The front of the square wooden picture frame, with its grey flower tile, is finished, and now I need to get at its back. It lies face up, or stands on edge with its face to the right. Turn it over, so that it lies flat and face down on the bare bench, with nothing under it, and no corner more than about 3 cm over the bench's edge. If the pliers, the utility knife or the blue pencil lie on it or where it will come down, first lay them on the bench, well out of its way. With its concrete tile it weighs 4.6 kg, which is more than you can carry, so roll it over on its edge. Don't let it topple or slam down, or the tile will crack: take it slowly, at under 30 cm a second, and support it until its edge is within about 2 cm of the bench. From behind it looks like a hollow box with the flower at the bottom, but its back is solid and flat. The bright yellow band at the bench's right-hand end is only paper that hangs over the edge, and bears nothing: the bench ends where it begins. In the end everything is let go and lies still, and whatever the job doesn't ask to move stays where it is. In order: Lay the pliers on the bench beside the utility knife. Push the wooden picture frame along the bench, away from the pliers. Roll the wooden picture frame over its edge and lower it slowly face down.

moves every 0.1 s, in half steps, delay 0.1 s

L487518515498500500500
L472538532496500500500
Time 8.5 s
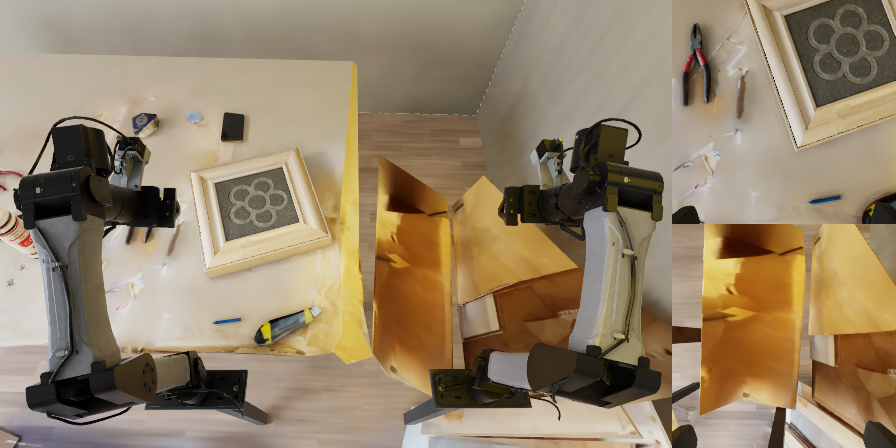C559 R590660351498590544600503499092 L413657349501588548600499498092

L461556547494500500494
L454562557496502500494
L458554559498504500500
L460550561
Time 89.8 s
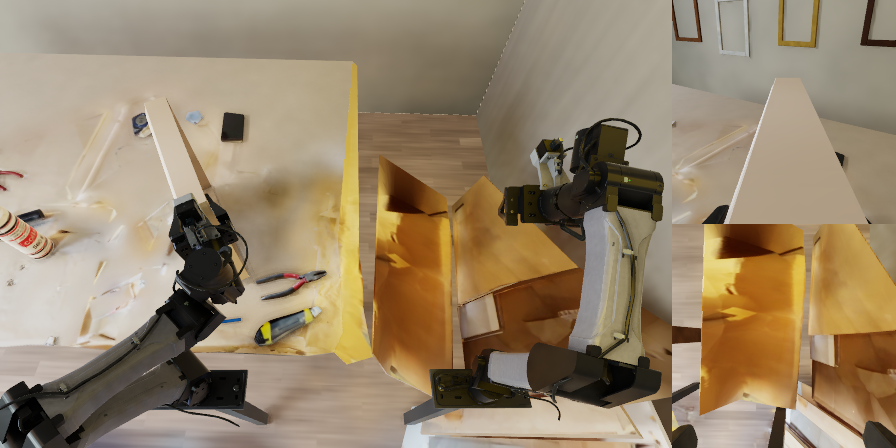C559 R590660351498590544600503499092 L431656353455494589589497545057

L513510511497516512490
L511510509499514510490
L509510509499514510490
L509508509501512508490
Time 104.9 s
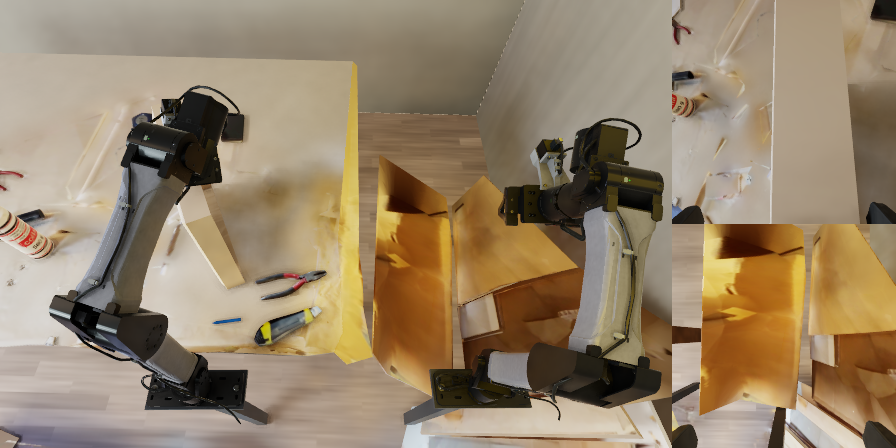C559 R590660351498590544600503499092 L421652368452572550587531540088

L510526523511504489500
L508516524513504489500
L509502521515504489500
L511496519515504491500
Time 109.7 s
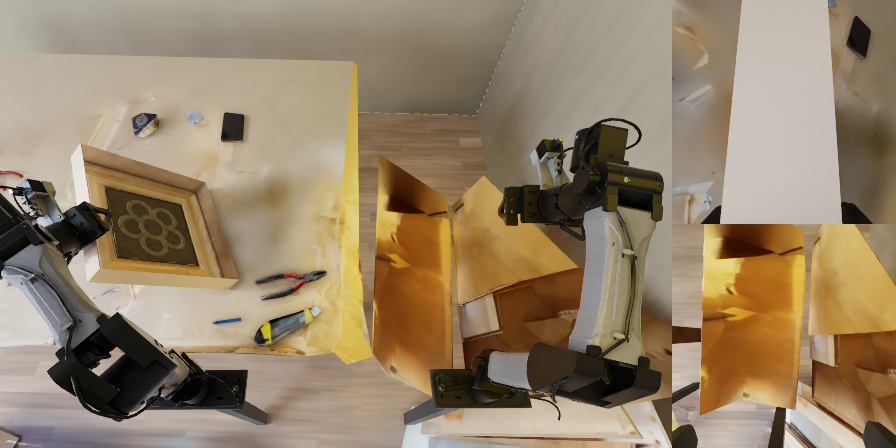C559 R590660351498590544600503499092 L376675353501568574581456539058

L467526486510500477490
L467526486511500479490
L467526488511502479490
L467526490511502481490
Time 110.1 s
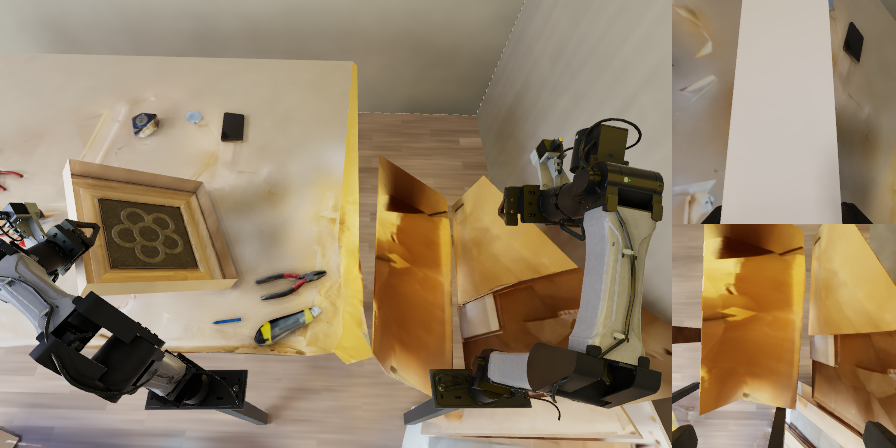C559 R590660351498590544600503499092 L369683349509562578574443537058

L467526492511502481490
L470526494511502481490
L472526496511502481490
L474526496511502481490
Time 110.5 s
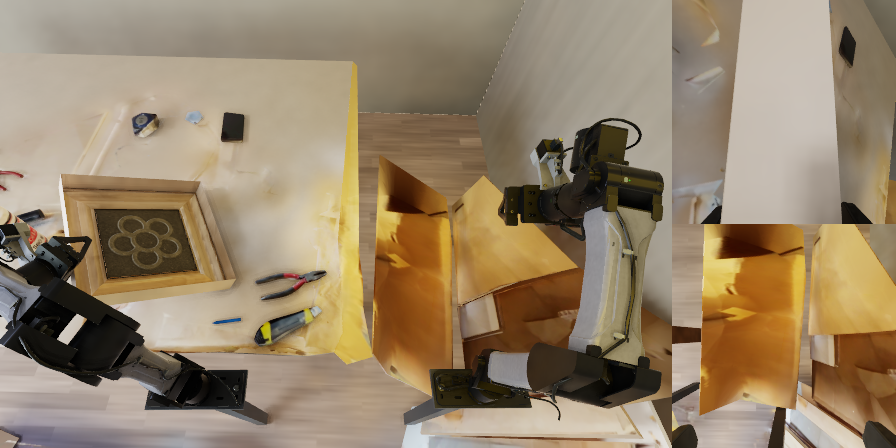C559 R590660351498590544600503499092 L362691345517556581565432533058

L474526498511502481490
L476526500511504481490
L476526500509504481490
L476522504509504483490
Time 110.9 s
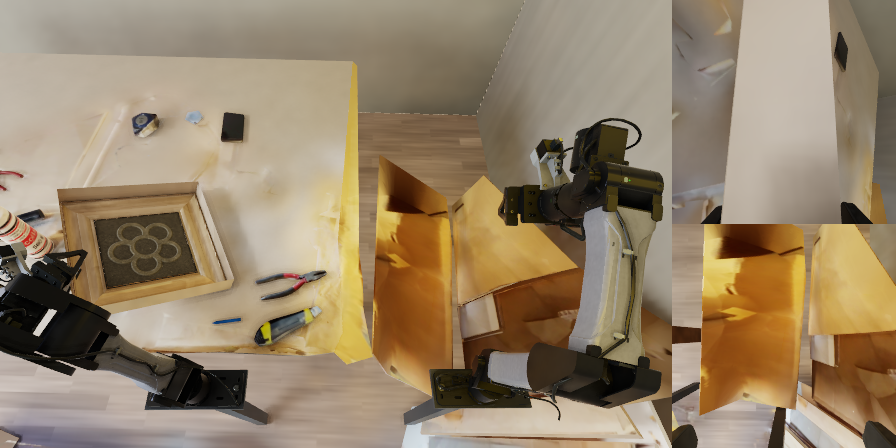C559 R590660351498590544600503499092 L357701342522548585555422530058

L476518506509506485490
L478516507509506485490
L479514509509508485490
L481512509509508485490
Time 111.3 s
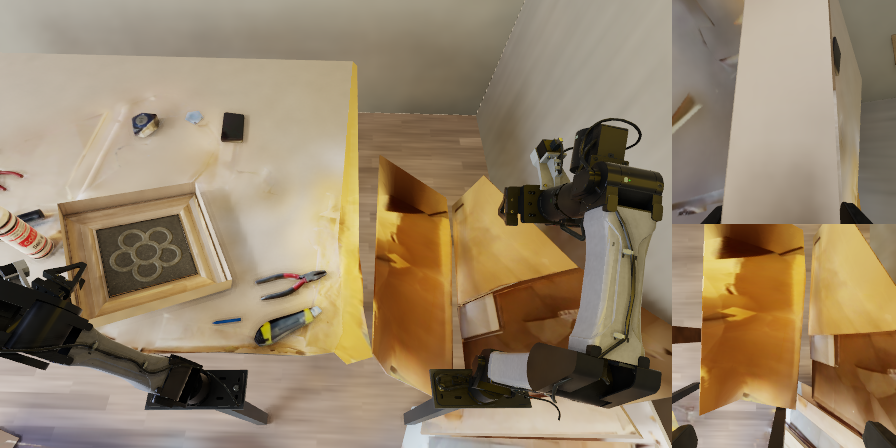C559 R590660351498590544600503499092 L354711340527540588545414525058

L483510511509508485490
L485506511509508487490
L487502513509508487490
L487500513509508489490
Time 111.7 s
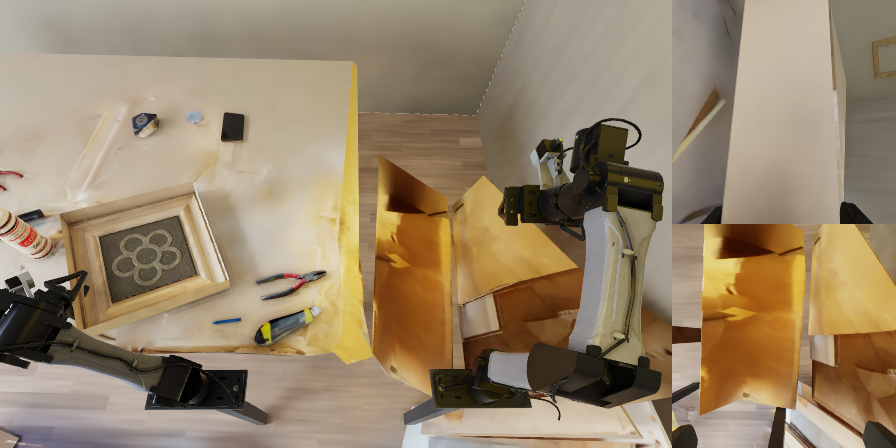C559 R590660351498590544600503499092 L351720339531532589535409521058

L489496513507508489490
L493480515506506496490
L493476516506506498490
L493474516504508498490
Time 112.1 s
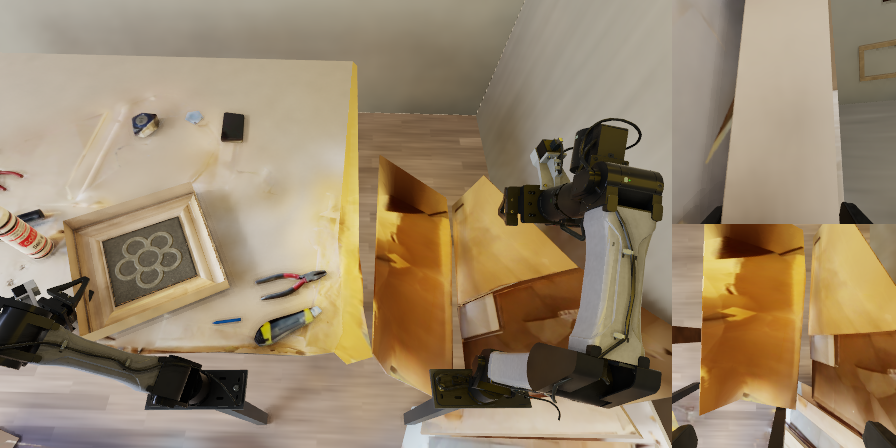C559 R590660351498590544600503499092 L350725338533527591529406518058

L493476516506508498490
L493476516506508496490
L493474515506506498490
L495476514506506498490
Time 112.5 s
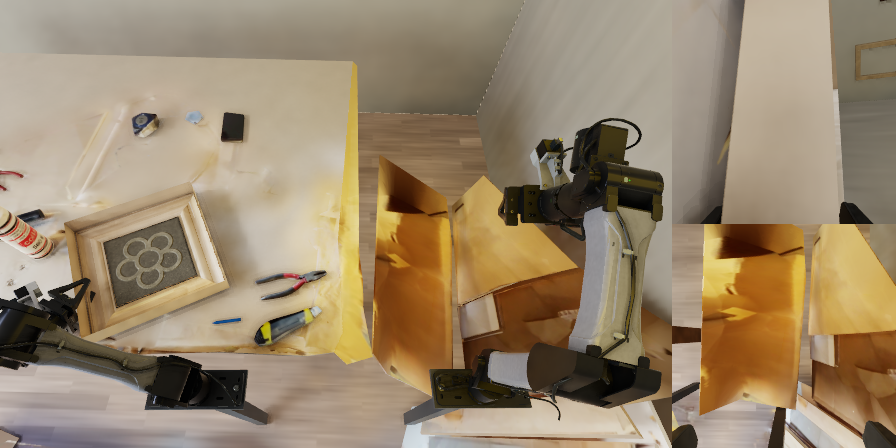C559 R590660351498590544600503499092 L350727338534525590526405517058

L493480515508504495490
L493484515508502495490
L493484515508502495490
L493484515508500495490
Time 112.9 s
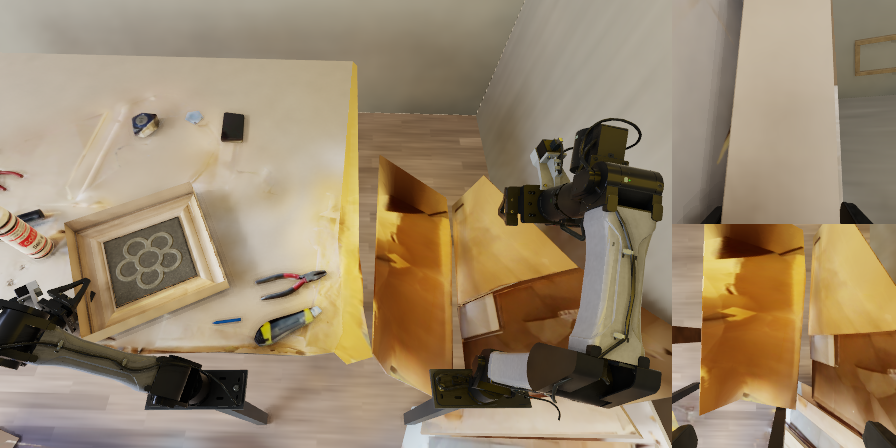C559 R590660351498590544600503499092 L350727338537525589526405516058

L493484515508500495490
L493484515508500495490
L493484515508500495490
L493484515508500497490
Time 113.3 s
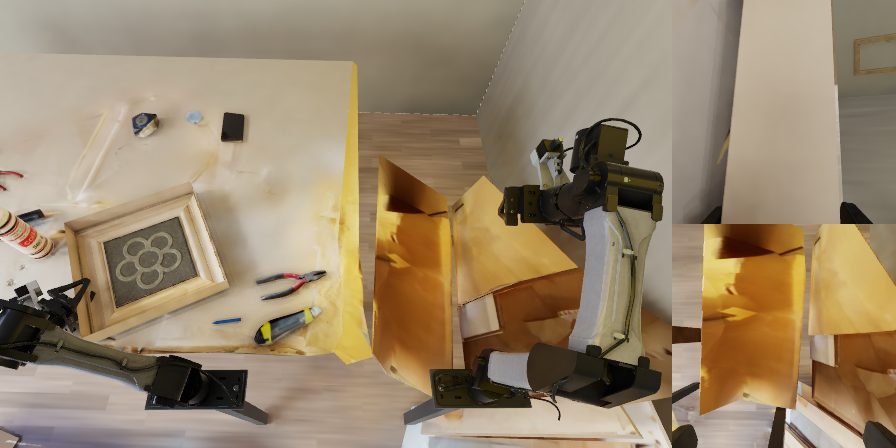C559 R590660351498590544600503499092 L350727338537525589526405516058

L493484515508498497490
L493484513508496497490
L493484513508496497490
L493484513508496497490
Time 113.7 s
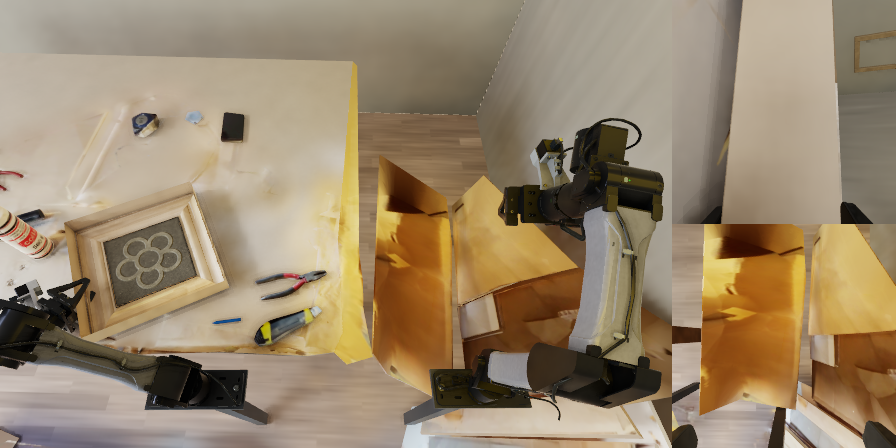C559 R590660351498590544600503499092 L350727338539525589525405516058

L495484512508496497490
L497484510508496497490
L497486510508496497490
L497486510508496497490
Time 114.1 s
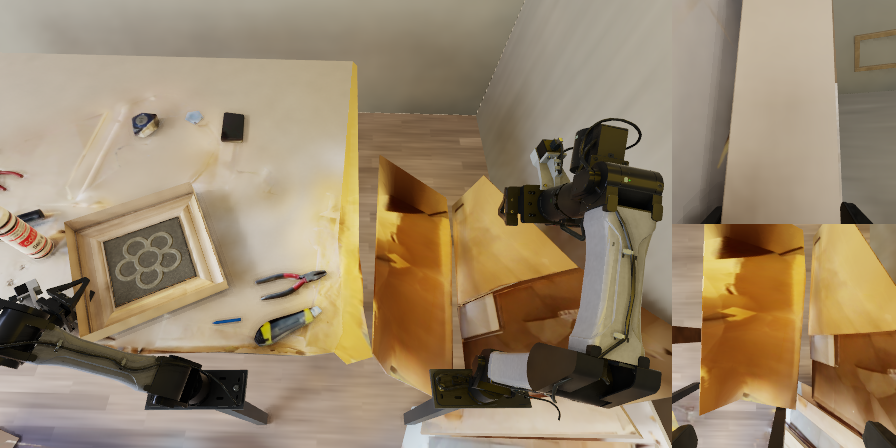C559 R590660351498590544600503499092 L349727339539525589526405516058

L497486508508496497490
L499486508508496497490
L499486508508496497490
L499486508508496497490
L499486508508496497490
L499486508508494497490
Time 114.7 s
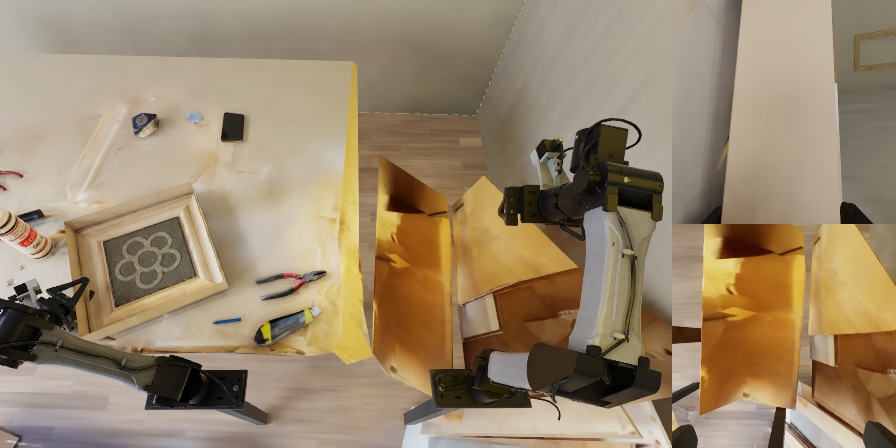C559 R590660351498590544600503499092 L349727339539525588526405516058

L498488506508494497490
L499488508508494497490
L498488506508494495490
L498488506508494497490
L496488506508494497490
L503494508500498506514
L507502508495500514506
